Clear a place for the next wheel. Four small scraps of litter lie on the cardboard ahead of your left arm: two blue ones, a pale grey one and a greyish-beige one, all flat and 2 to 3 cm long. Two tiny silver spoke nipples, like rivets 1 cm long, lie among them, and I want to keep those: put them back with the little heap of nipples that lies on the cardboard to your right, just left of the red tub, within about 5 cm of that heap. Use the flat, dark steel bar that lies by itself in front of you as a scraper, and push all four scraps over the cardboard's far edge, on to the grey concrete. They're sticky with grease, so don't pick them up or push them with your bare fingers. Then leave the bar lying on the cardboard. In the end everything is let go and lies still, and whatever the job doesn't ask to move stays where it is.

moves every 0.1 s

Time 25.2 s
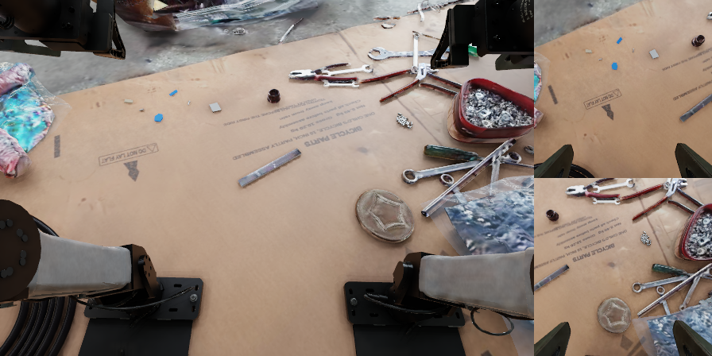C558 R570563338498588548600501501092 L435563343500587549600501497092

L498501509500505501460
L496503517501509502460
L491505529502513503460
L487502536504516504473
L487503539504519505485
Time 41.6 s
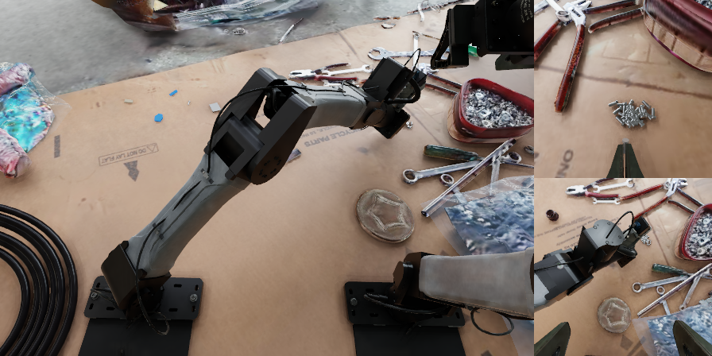C558 R570563338498588548600501501092 L581633377564562544557500418003

L493530501497495503500
L489525504498495504500
L487531504497495506500
L487530504498496506500
L493513508500496504500
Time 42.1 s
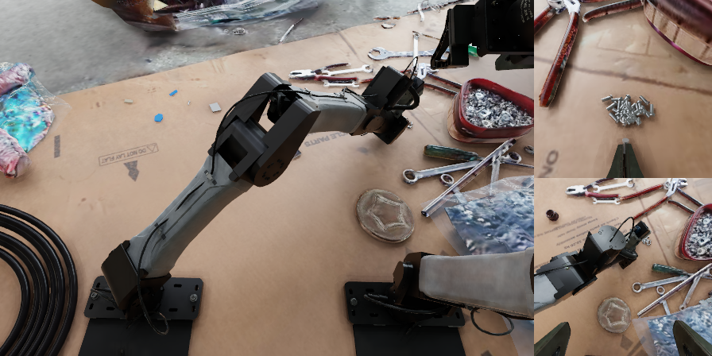C558 R570563338498588548600501501092 L582636376565562544558498418003

L499497513501496502500
L498497512501496502500
L497498511502496501500
L495498510502496501500
L495498509502496501500
L495498509502496501500
L495498509502496501500
L495499509502496501500
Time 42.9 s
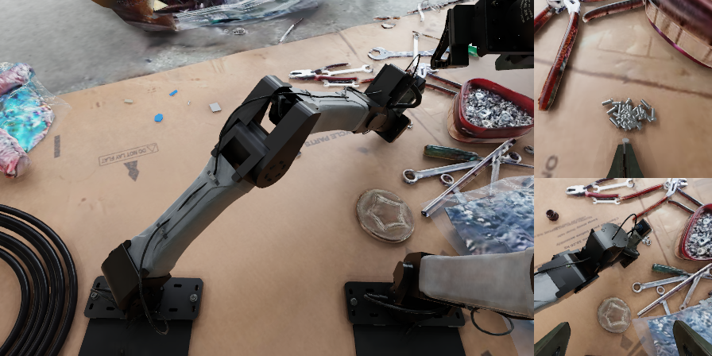C558 R570563338498588548600501501092 L583636377564563544558498419003

L495499509502496501500
L496498509502497501500
L496498508502497501500
L496499507
L496498507
L496499507
L496499507
L496499507
L496499507
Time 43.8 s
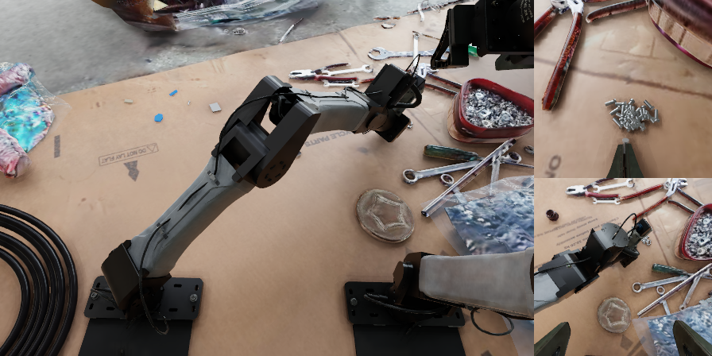C558 R570563338498588548600501501092 L582636378563563545559498420003

L496498507
L497498506
L498498504
L498498503
L498498503
L498498503
L498498503
L498499503
L499499502
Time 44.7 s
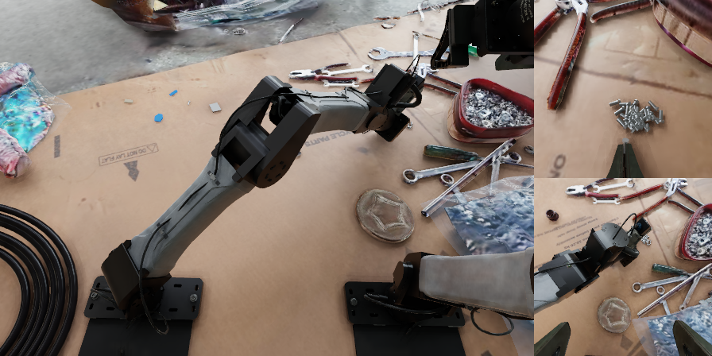C558 R570563338498588548600501501092 L582636379562563547561500420003

L500498502
L500498501
hold
hold
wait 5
L500499500500501500523
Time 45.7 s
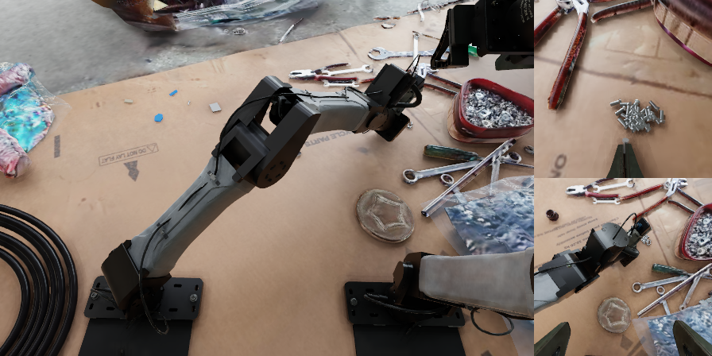C558 R570563338498588548600501501092 L582636379561563547561500421008

L500499501500501499523
L501499500500501499512
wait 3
L502480502502500497500
L503461504504500495500
L501441507506499492500
L499421511508499490500
L499423510508499490500
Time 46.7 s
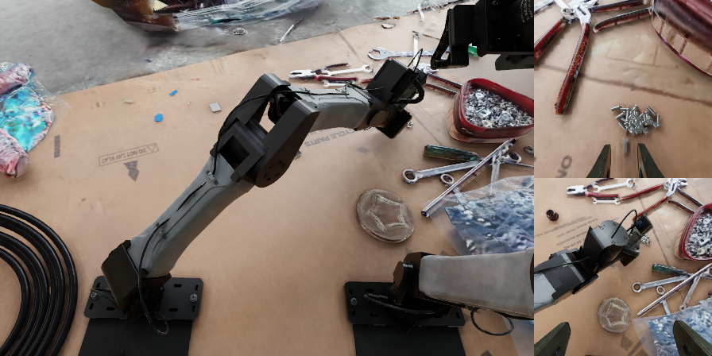C558 R570563338498588548600501501092 L582630379563561548561500421025

L488428518507497491500
L477442524506495494500
L465460526503494498500
L458473524501494501500
L457485518499495503500
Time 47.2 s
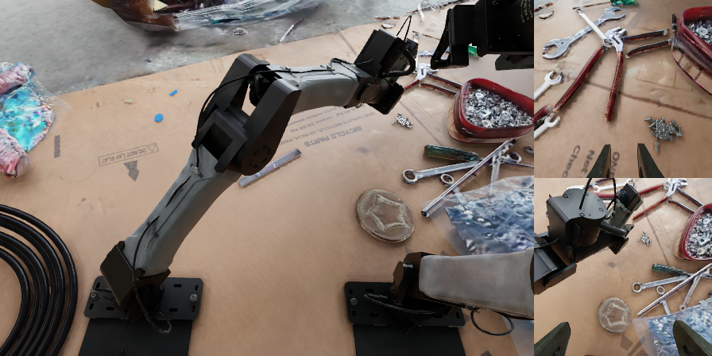C558 R570563338498588548600501501092 L573620388561558554566500425025

L459493514498495504500
L459491513498496504500
L459486514499496504500
L458478516500495502500
L458471518501495501500
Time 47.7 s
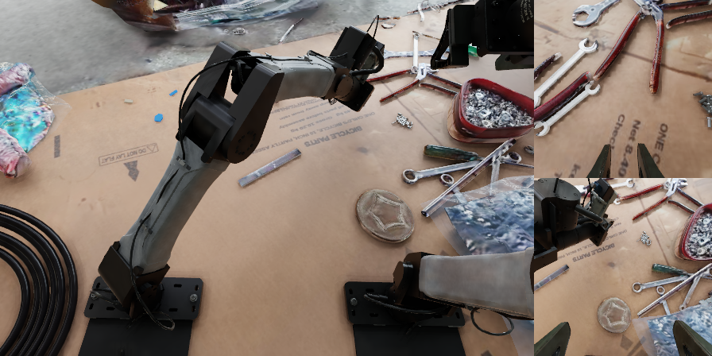C558 R570563338498588548600501501092 L557626395551566555572502431025

L457470517501495500500
L457472516501495500500
L457475514500495501500
L457477512499495501500
L457477510499495500500
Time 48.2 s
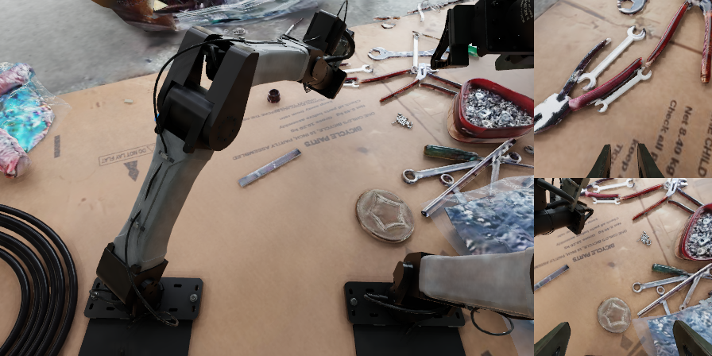C558 R570563338498588548600501501092 L540624402543570557578503438025

L456476509500495500500
L456475508500495500500
L456475507500495500500
L456476505499495500500
L456478504499495500500
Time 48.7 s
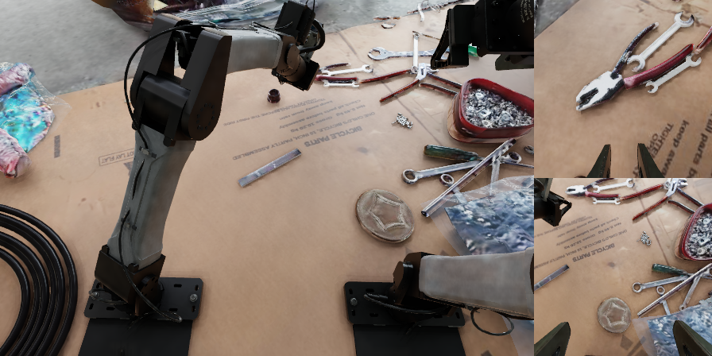C558 R570563338498588548600501501092 L522623407535573558584503446025

L456478503499495500500
L456479501499495500500
L456478499499495499500
L456478498499495499500
L456478497499495499500
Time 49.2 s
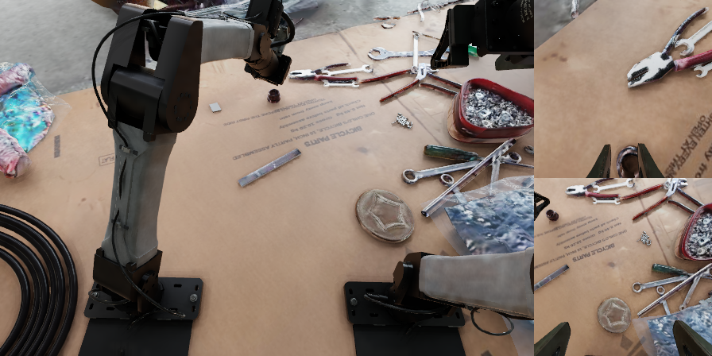C558 R570563338498588548600501501092 L504623409527577558589503455025

L456479496499495499500
L456480494499495500500
L456481493498495500500
L456481491498495499500
L457481491499495499500
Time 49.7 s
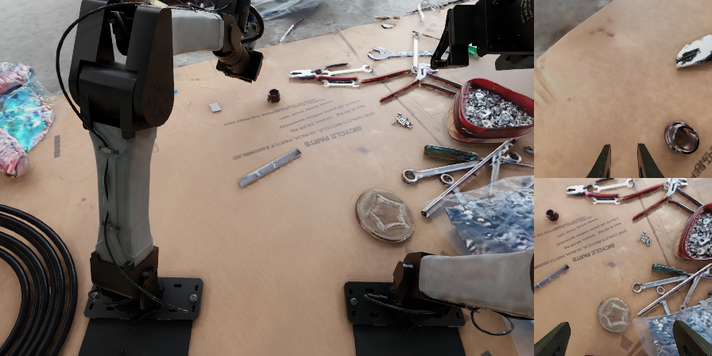C558 R570563338498588548600501501092 L485622409520581556593502464025

L457482488499495499500
L458482487499495499500
L458483485498495499500
L459483484498494499500
L459483483498494499500
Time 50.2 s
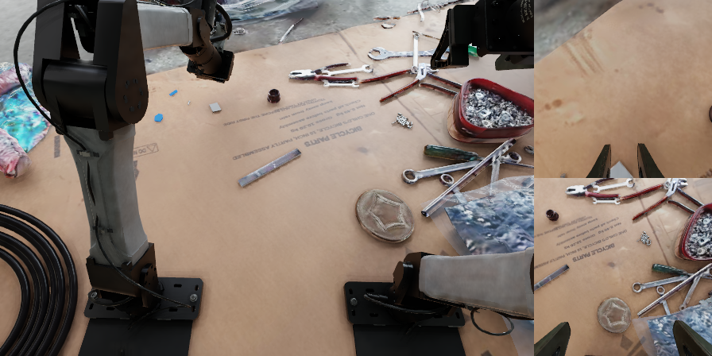C558 R570563338498588548600501501092 L467622405513584553597502474025

L460483482499494499500
L460484480499494499500
L460485478498494499500
L462489477497494499500
L463492477497494499500
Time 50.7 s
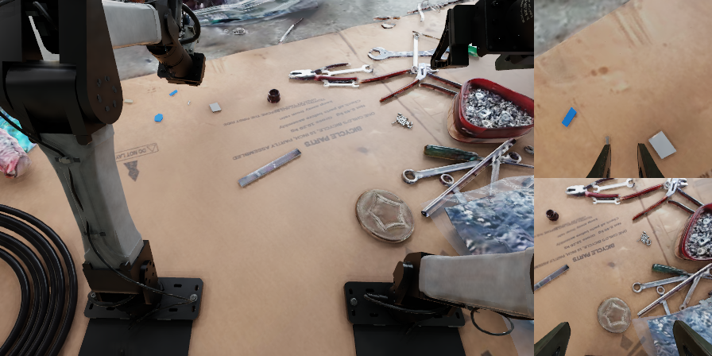C558 R570563338498588548600501501092 L450621399506587549599501485025

L472505478495496499500
L479515479493497498500
L489525480491499498500
L494534481489500498500
L497540482488501498500
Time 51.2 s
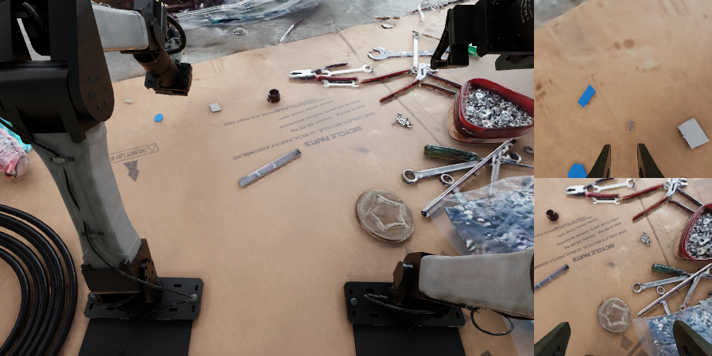C558 R570563338498588548600501501092 L443628395504591541600500490025

L499541481488501498500
L501518493495500499500
L504497504501500499500
L506483512505500500500
L508475519508500501500
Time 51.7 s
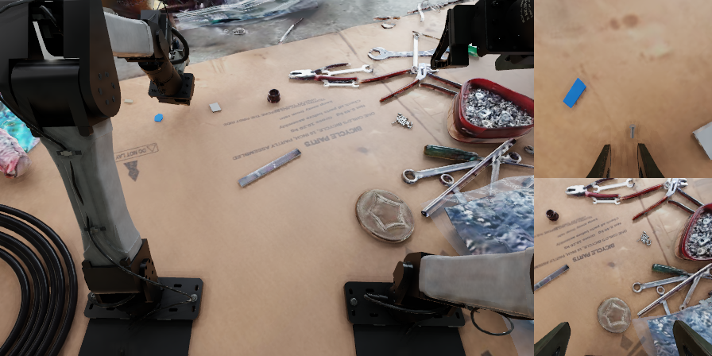C558 R570563338498588548600501501092 L443633395504593538600500490025

L506479515506500501500
L506487508504500500500
L504492503
L503494501
L503494501
L503494501
L503494501
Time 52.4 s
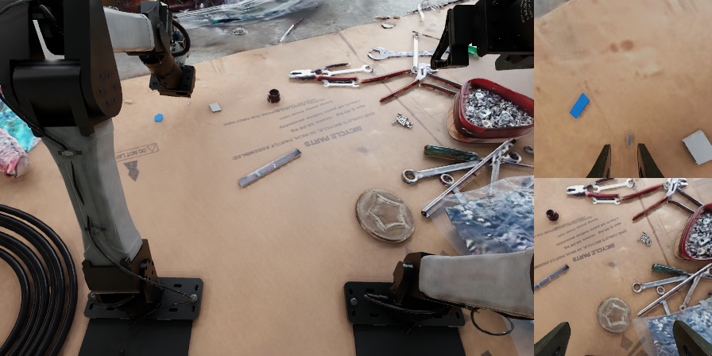C558 R570563338498588548600501501092 L444630398504591541599500490025

L503494501
L502494501
L501495501
L500495501
L500495501
L501494501
L501501501500500500500
L502506501498500500500
L502510500
L502512500497500500500
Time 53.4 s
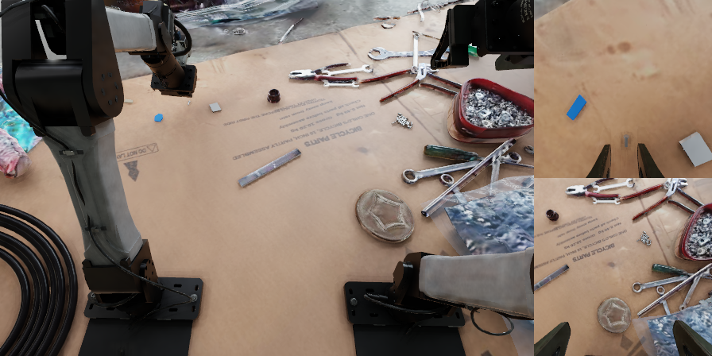C558 R570563338498588548600501501092 L445631398504591541600500490025

L502515498496500500500
L501515498496500500500
L501514498496500500500
L501513498496500500500
L501511498497500500500
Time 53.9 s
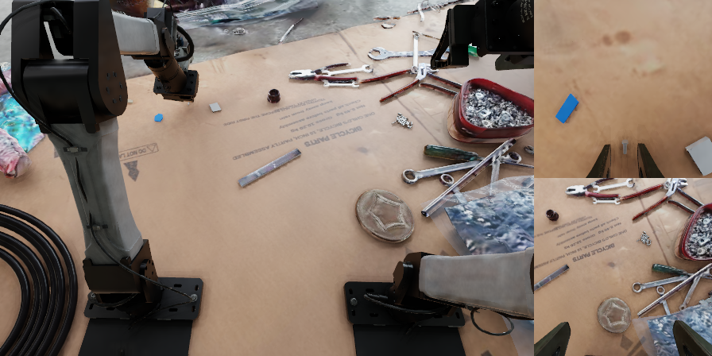C558 R570563338498588548600501501092 L445635398504593538600499490025

L501509498
L500507499
L500507499
L500507499
L500506499
L500506499
L500506499
L500506499
L500506499
L500505499
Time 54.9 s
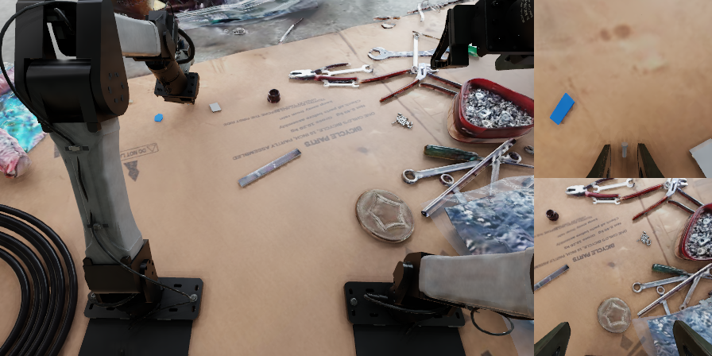C558 R570563338498588548600501501092 L445636397504593536600499490025

L500503499
L500502499
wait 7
L500501500499500501495
L500501500499500501495
L501501499500500500492
L501501499500500500492
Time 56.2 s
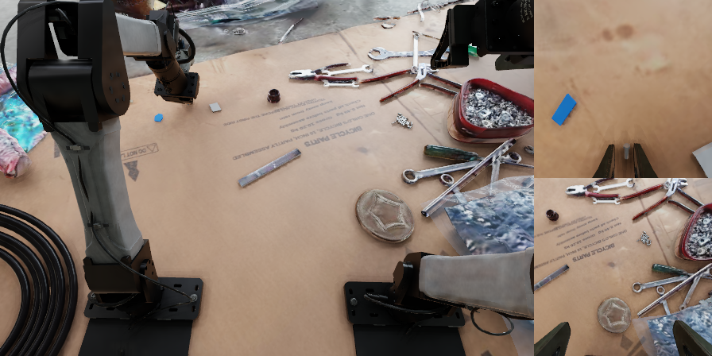C558 R570563338498588548600501501092 L445636398503593536600501491016

L501501499500500500492
L501501499500500500494
L501501498500500499495
L501501498500500499495
L502501498500500499495
